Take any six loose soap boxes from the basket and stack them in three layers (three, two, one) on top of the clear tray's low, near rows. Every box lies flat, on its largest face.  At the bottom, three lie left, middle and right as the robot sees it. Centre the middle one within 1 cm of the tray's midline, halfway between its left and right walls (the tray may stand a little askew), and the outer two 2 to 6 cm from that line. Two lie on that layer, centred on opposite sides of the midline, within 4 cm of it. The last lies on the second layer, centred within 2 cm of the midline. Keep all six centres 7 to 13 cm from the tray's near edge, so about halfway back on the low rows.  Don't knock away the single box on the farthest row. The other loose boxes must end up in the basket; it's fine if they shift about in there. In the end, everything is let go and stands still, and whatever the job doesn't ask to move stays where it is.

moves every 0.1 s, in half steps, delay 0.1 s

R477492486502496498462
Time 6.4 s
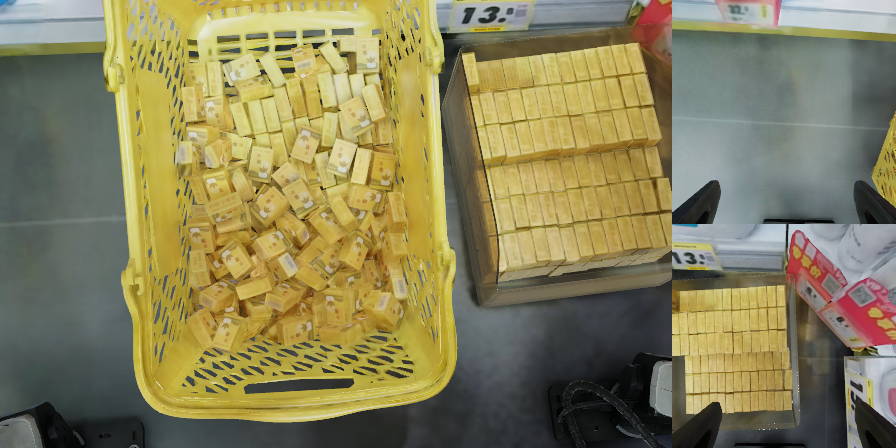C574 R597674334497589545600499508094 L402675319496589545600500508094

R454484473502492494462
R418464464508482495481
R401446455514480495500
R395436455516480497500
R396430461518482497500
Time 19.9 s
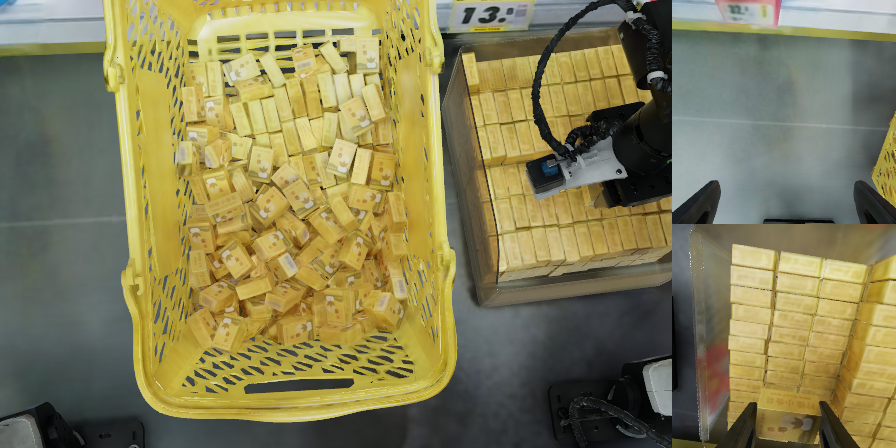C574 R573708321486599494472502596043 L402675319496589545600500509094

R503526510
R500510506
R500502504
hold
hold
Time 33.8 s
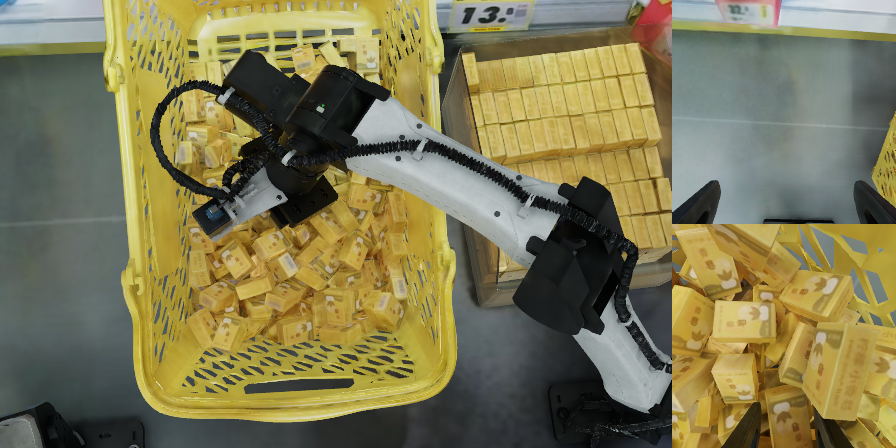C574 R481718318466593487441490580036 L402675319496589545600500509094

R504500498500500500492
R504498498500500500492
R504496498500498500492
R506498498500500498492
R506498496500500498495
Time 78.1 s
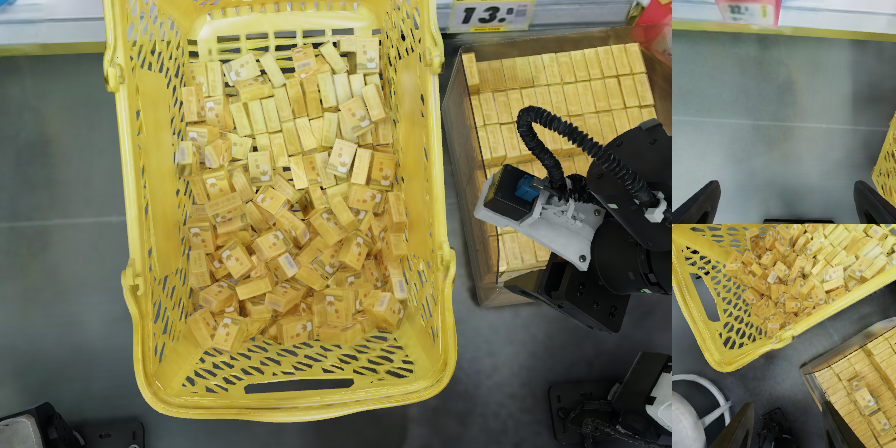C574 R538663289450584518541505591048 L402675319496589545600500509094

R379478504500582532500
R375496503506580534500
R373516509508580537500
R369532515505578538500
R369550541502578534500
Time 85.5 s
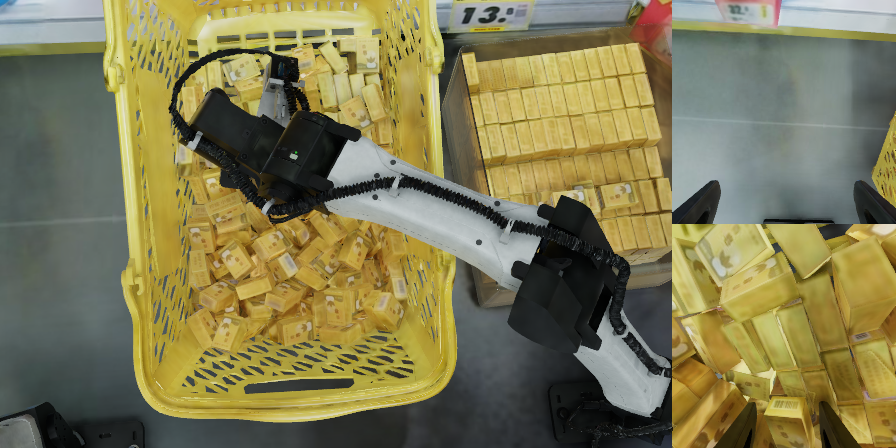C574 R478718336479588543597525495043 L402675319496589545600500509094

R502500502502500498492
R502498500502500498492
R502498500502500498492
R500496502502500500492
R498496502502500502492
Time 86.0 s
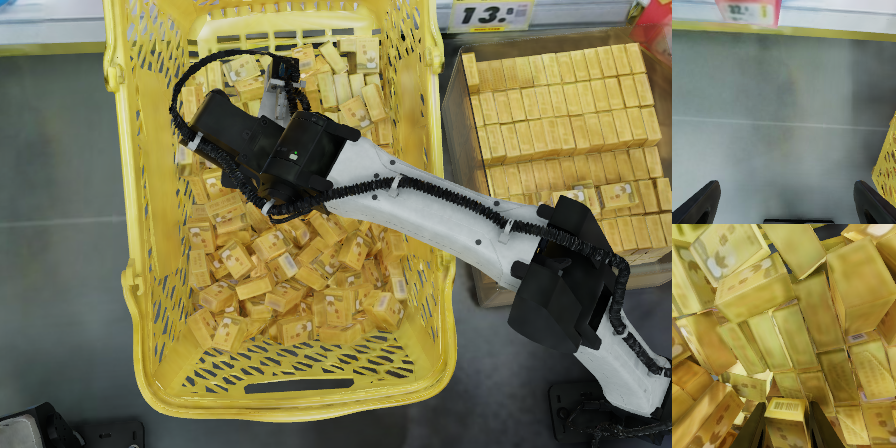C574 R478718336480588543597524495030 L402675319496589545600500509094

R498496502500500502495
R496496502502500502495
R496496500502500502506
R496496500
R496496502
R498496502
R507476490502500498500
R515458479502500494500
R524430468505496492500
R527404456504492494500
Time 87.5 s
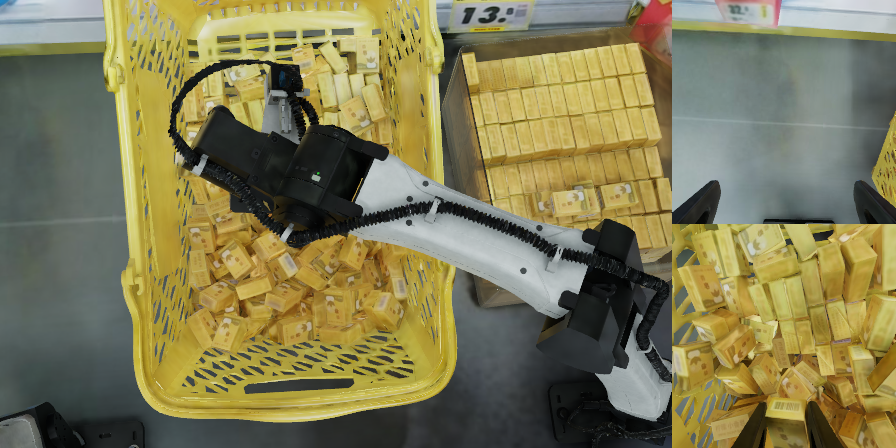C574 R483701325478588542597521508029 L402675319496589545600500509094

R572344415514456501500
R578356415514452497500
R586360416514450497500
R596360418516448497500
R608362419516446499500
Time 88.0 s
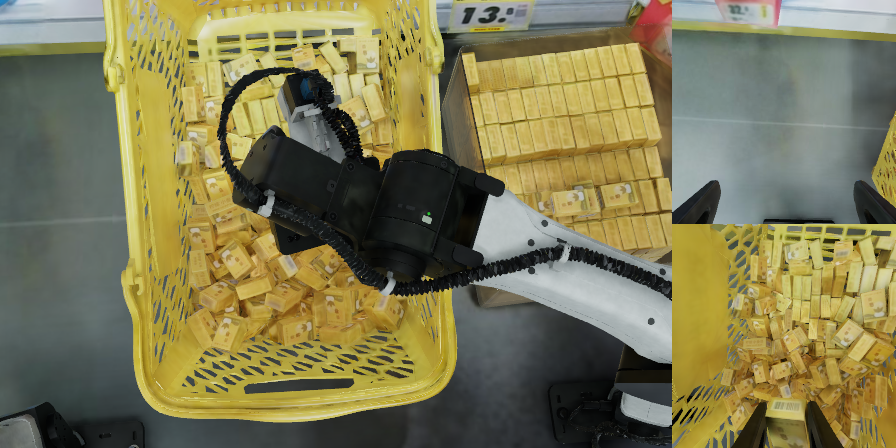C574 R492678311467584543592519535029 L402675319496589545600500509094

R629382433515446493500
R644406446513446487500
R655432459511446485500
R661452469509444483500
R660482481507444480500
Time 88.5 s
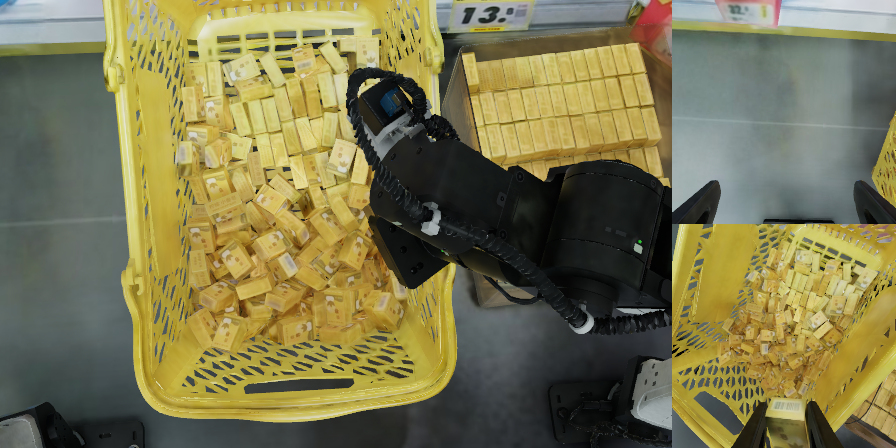C574 R514660303458582539578510562029 L402675319496589545600500509094

R649504484506442478500
R633532489504440478500
R619546492502438478500
R603560495500436478500
R590566498500436478500
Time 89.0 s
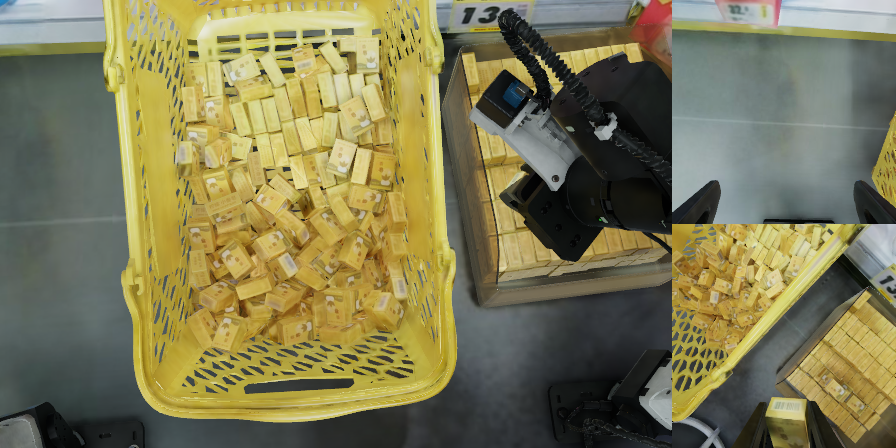C574 R543666308465588531562497578029 L402675319496589545600500509094

R578570501498434478500
R572572505498436478500
R566564509499438480500
R561562514500440478500
R553558520495442480500
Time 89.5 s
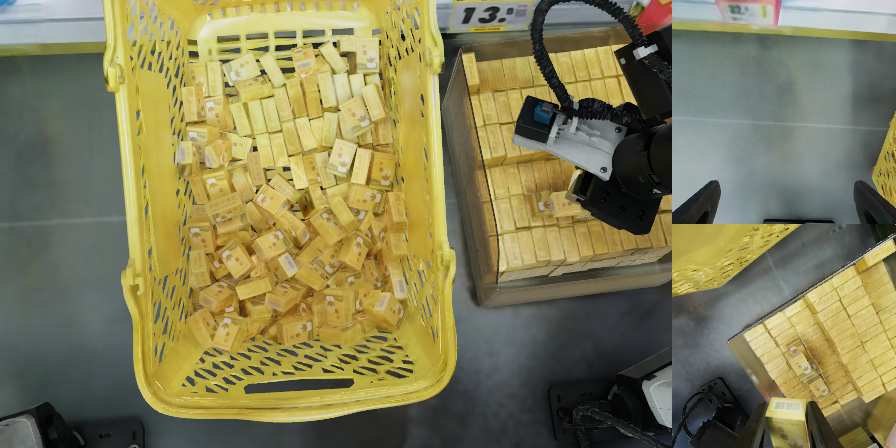C574 R562684314478596517537492593029 L402675319496589545600500509094

R551562524491444479500
R551566524485448479500
R555568520484450477500
R547568511477456478500
R542570505473464482500
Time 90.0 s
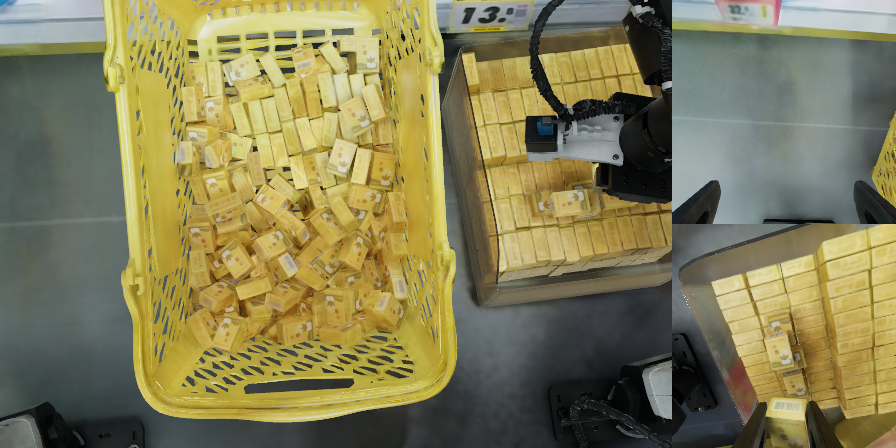C574 R573699322490599502508499600029 L402675319496589545600500509094

R530558496473474488500
R521546489474482492500
R511520485484488497500
R507504480490492499500
R507494478494496502500
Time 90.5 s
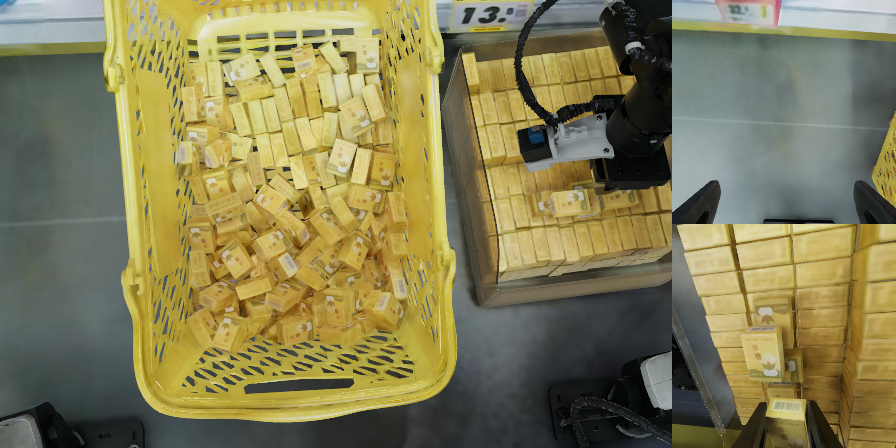C574 R577710324498599487496513599029 L402675319496589545600500509094

R506492476494498502500
R506492476494500500500
R506490476494500500500
R506490476494500500500
R504490476494500500500
R504490476494500500500
R504490476494500502500
R504490476494500502500
R504490476494500502500
R506490476494500500500
R500498470490504499500
R494504464488508499500
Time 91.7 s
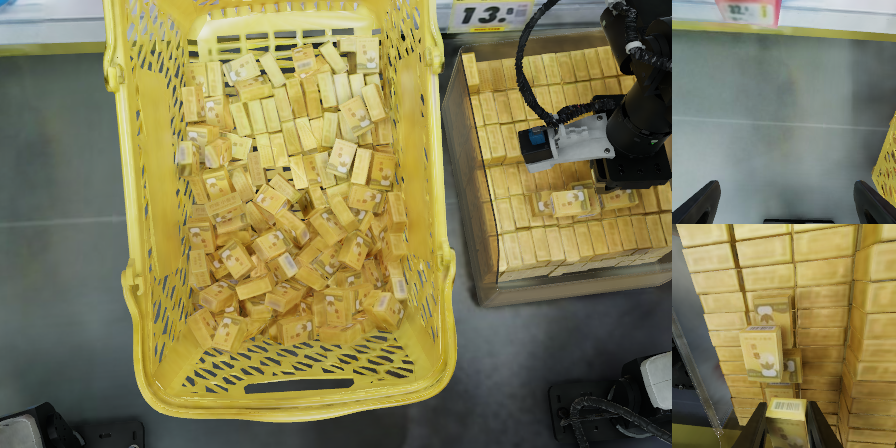C574 R577711325497599487495513599029 L402675319496589545600500509094

R494514464488510499500
R496518472492510499500
R495514480496508502500
R493508483498506502500
R493500485
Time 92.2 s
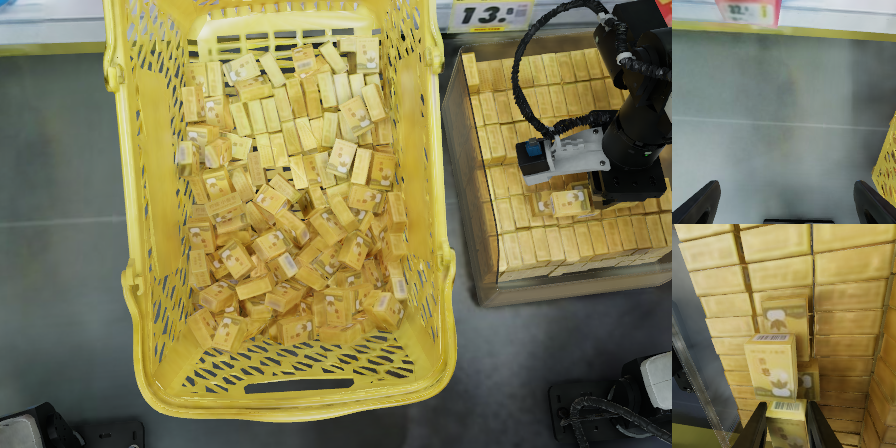C574 R577716321499598482497518598029 L402675319496589545600500509094

R493494485
R493490485498504502523
R493490485498504502523
R497492486498504502513
R501492486
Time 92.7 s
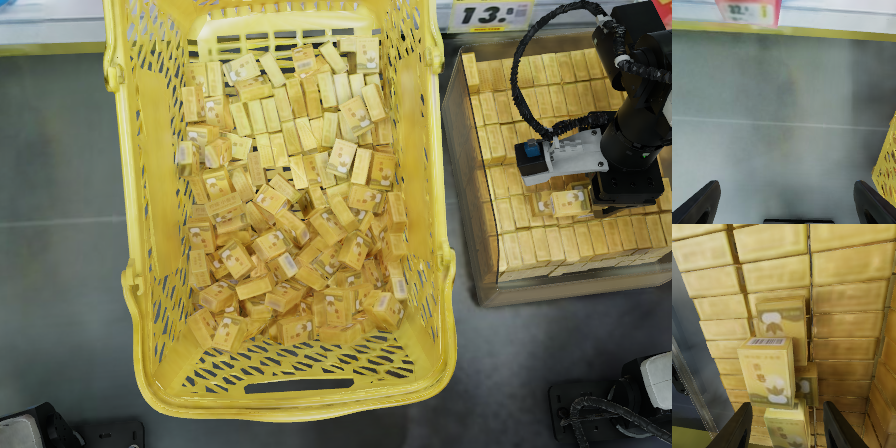C574 R577716322498598482497518598050 L402675319496589545600500509094

R499492486
R499492484
R497492484
R497490484
R497490484
R497490484
R499490484
R499490484
R499490484
R497490484
R497490484
R497492484
R499490484
R498452476502502500500
R496416470506502500500
R483378463521504509508
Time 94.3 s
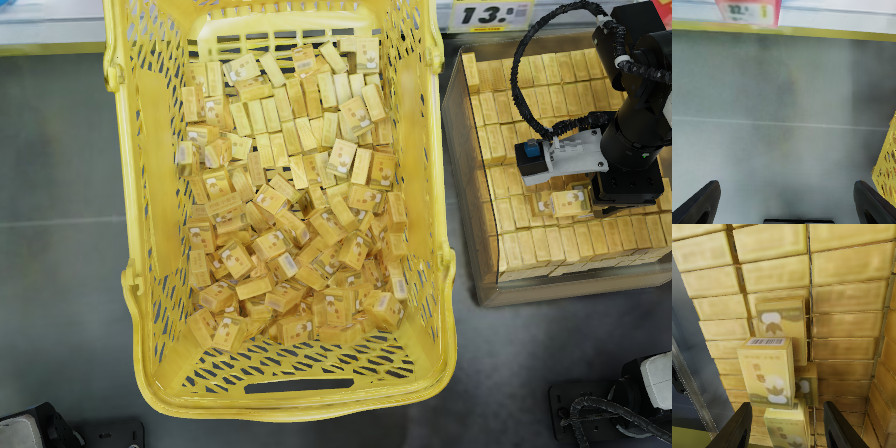C574 R577715321498598483498517598051 L402675319496589545600500509094

R467358460535504520508
R452360443538504527505
R440370434536502531500
R429382431532502530500
R424388433532504532500
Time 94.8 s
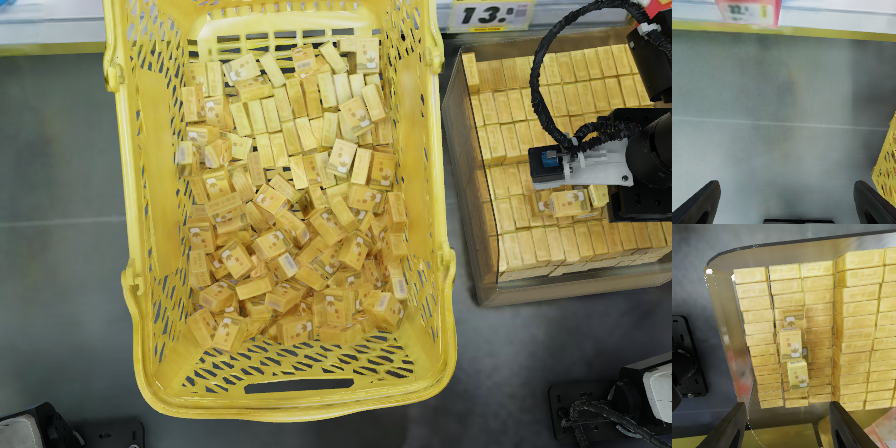C574 R570692315488599509495490599059 L402675319496589545600500509094

R418386444534506534500
R417382456536510537500
R408388466530512534500
R408396470524514530500
R408406472520518523500
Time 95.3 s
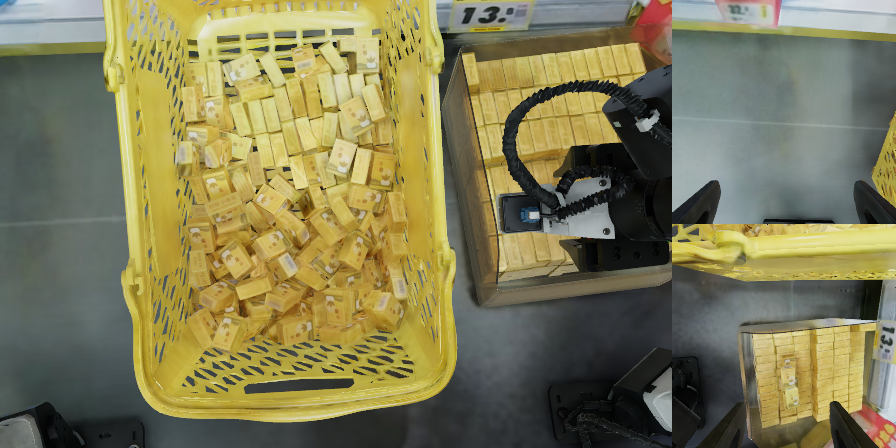C574 R552671304469591527492469595059 L402675319496589545600500509094

R407416476519520519500
R391430482521522519500
R374436491524524524500
R368476499527526518500
R365506505527526512500
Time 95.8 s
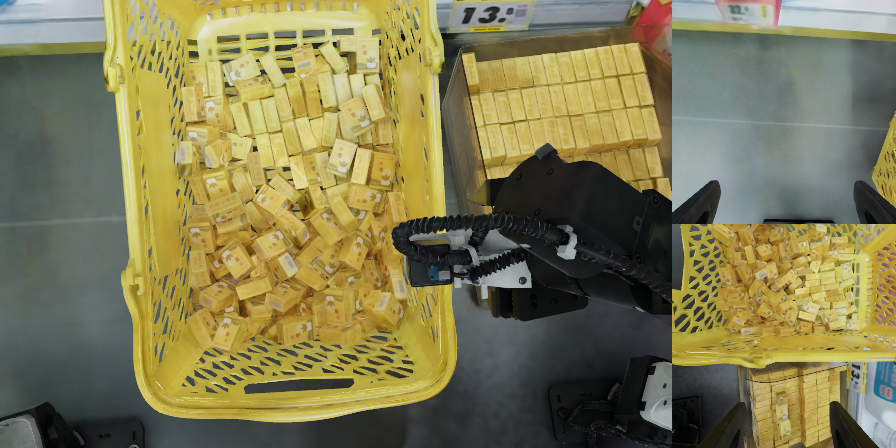C574 R528660295461585536493458591059 L402675319496589545600500509094

R375540517526526504500
R382560528522526500500
R412578556515528487500
R439586574510530477500
R463584596504530470500
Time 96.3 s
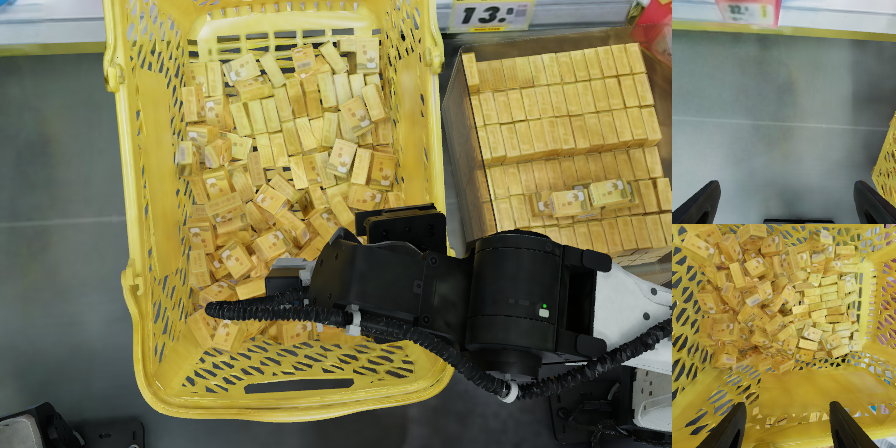C574 R508675296475585546494451587059 L402675319496589545600500509094

R482576613500530470500
R494562618498528476500
R500556616498522478500
R495554596501514486500
R487554579503506492500
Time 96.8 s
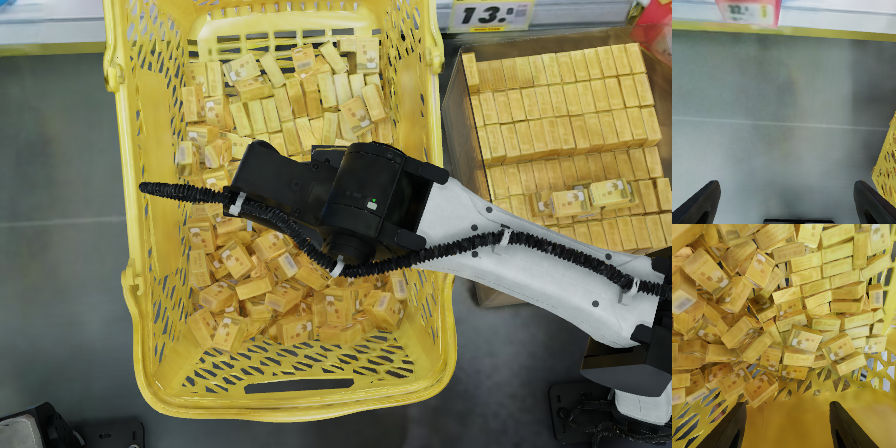C574 R504693318502589545502455589059 L402675319496589545600500509094

R488546553
R489544539504498498500
R490532527
R487512521506498502500
R487504515506498504500
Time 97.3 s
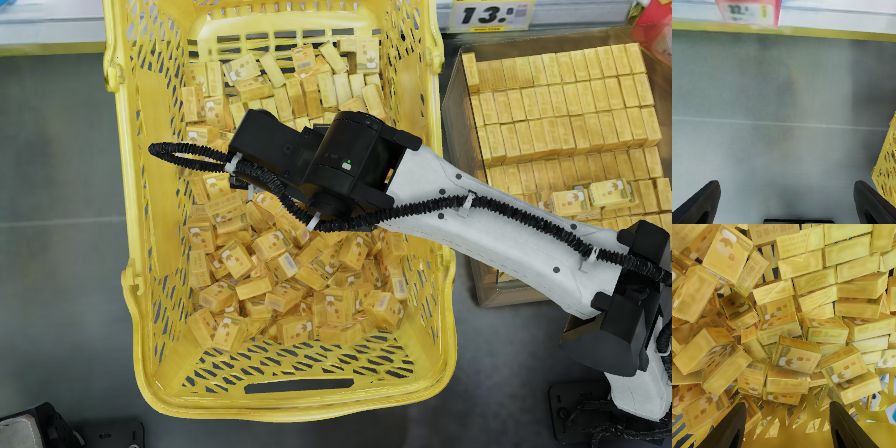C574 R505702325508590544502456590059 L402675319496589545600500509094

R491504513
R493504512
R493500512
R493498512
R493498512
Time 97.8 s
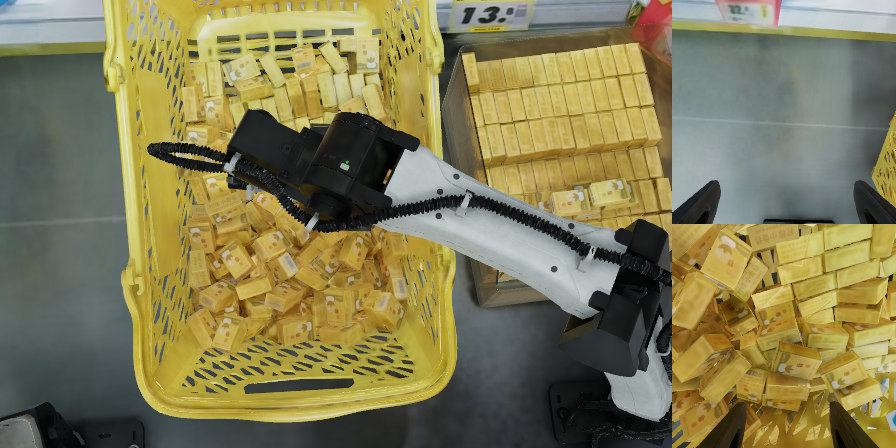C574 R504703326507590544502456590059 L402675319496589545600500509094

R493496512
R493496512
R493496512
R493496512
R493496512
R495496512
R495498510
R497498508
R498498506
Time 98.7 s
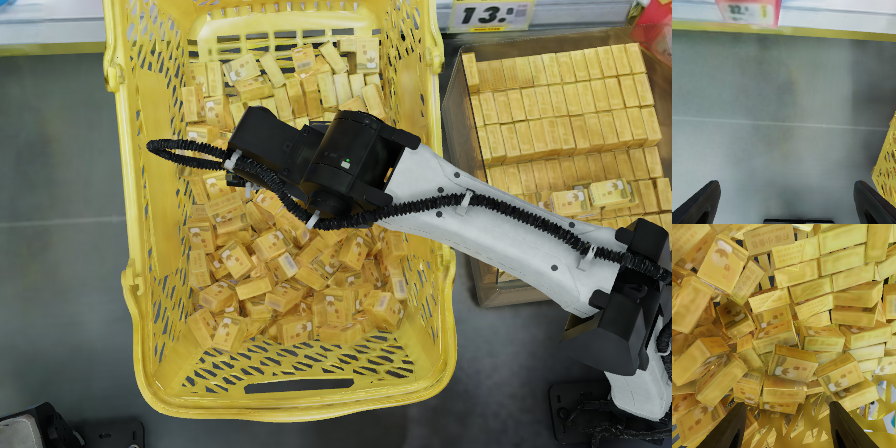C574 R504703326506589544502455589059 L402675319496589545600500509094

R498498504
R500498504
R500498504
R500498504
R500498504
R500498504
R500498504
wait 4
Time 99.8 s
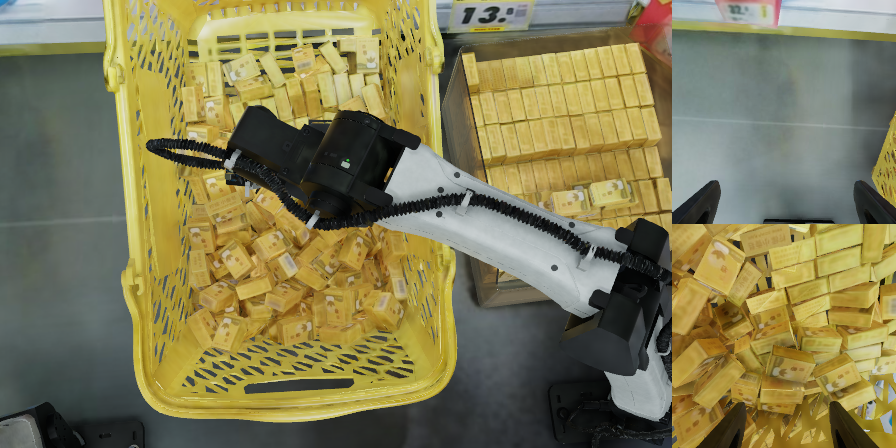C574 R504703327506589545502454589059 L402675319496589545600500509094

hold
R493510510502498500500
R487522521504496500500
R488534527504496500500
R492546528502496498500
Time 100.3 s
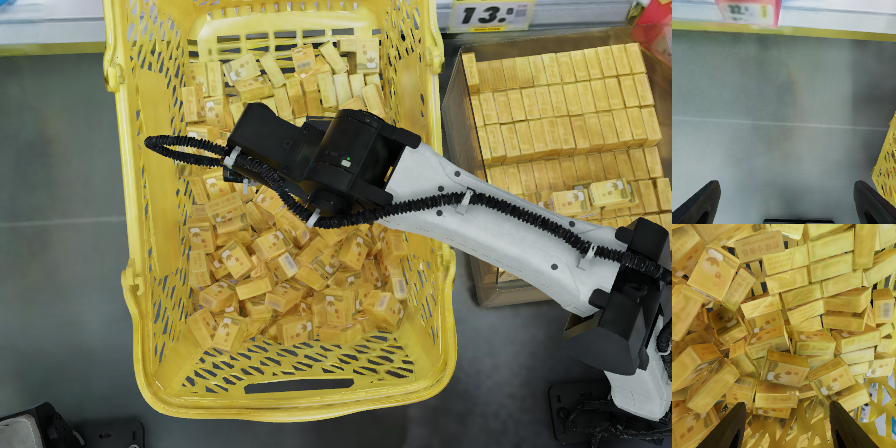C574 R502703329504588547502453588059 L402675319496589545600500509094

R496552524
R494548522
R497540516
R497534512500496498500
R498526506
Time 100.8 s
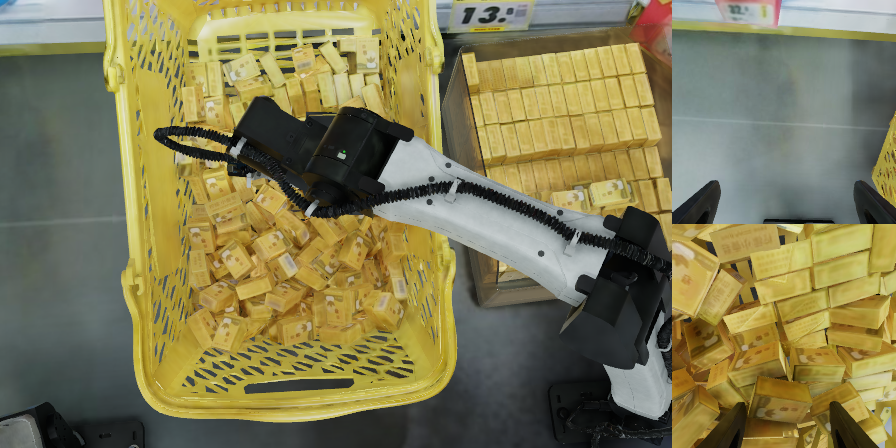C574 R503710333505588548501452588059 L402675319496589545600500509094

R498516502
R500512500
R502514498
R502512496
R502510494
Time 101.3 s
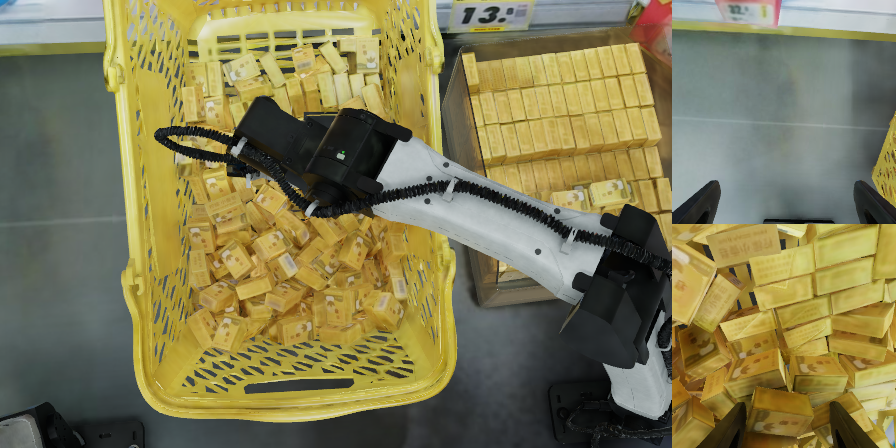C574 R502711334504587548500452587059 L402675319496589545600500509094

R502508496
R502508496
R502508496
R502508496
R502508496
R502508496
R502508496
R502506496
R502506496
R502504496
R502504496
R502504496
R502504496
R502504496
R502504496
R502504496
R502504496
R502504496
R502502496
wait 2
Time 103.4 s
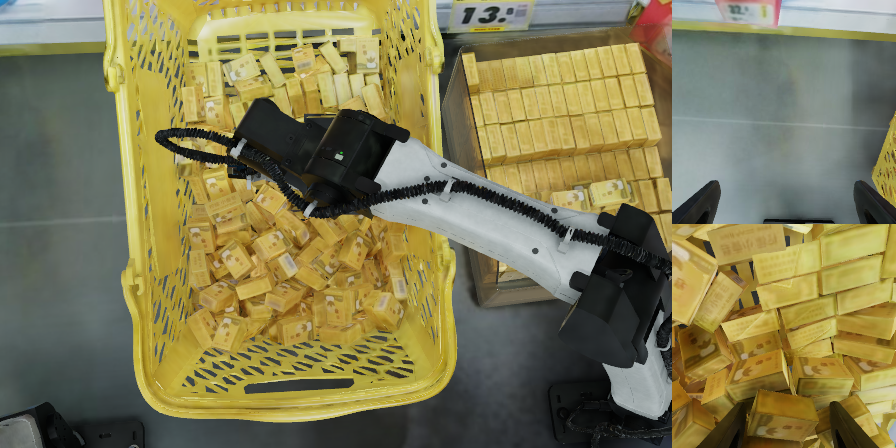C574 R502712334505588548499452588059 L402675319496589545600500509094

R502500500500500500495
R500500500500500500495
R500500500500500500492
R498498500500500500492
R498498500500500500492
R498498500500500502492
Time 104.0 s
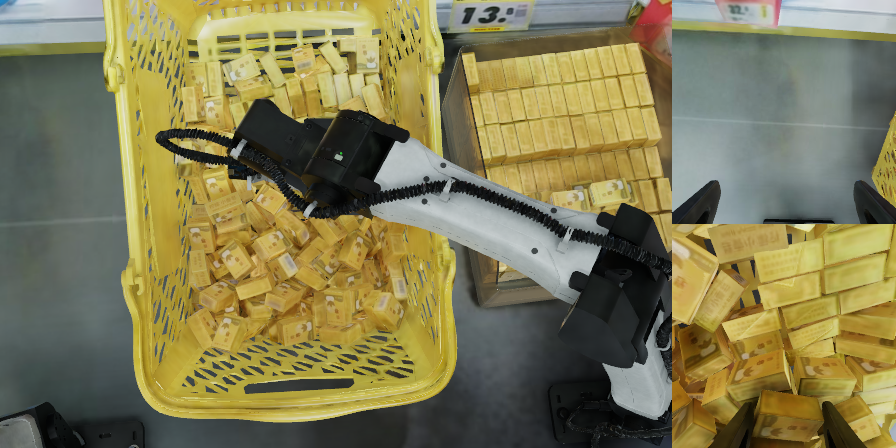C574 R502713334505588548499452588047 L402675319496589545600500509094

R498496502500500502492
R498498500500500502492
R498498500500500502495
R498496500500500502506
hold
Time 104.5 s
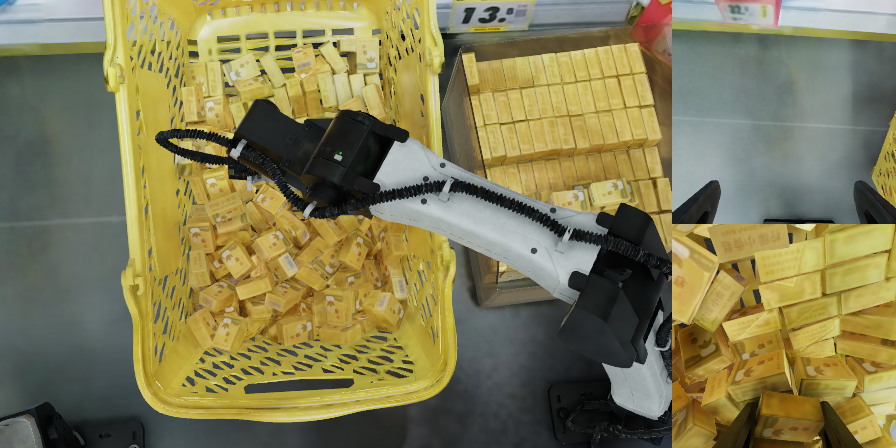C574 R502713334505588548499452588045 L402675319496589545600500509094

R498498500
R496496500
R496496500
R496496500
R505476490502502498500
R513456481
R512430469
R505406456504500504500
R494382435503496514500
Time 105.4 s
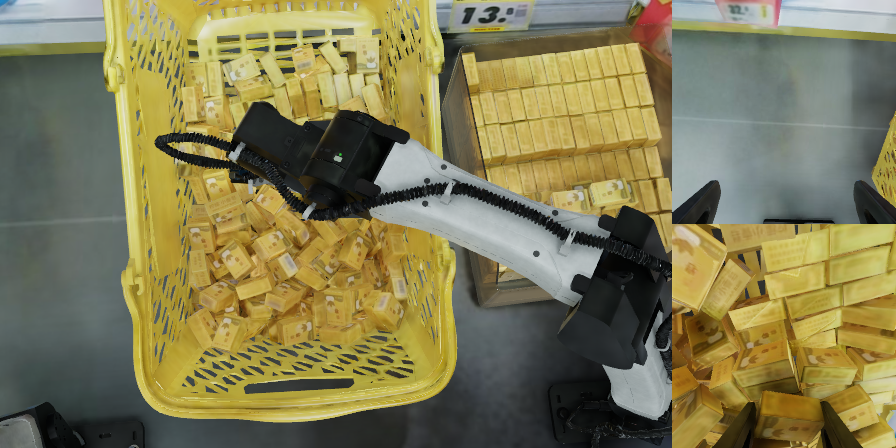C574 R503710331507588547497453588045 L402675319496589545600500509094

R492372419500490522500
R496362410504486528500
R499346404506482536500
R507336402505478540500
R511336405505474540500
